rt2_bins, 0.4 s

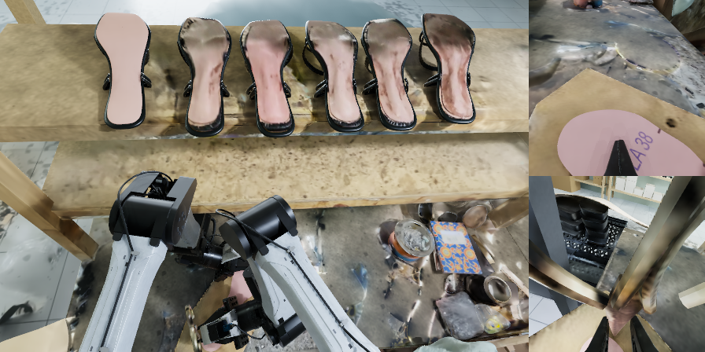R 159 72 72, -16 93 -34, 96 24 18, 22. L 314 -50 18, -18 -88 -45, -98 16 8, 0. Camera 62 -7 815, 56 -12 -82, -11 -99 7

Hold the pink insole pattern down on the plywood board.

0 135 124 128 128 127 121 255 128 128 128 128 128 128 255
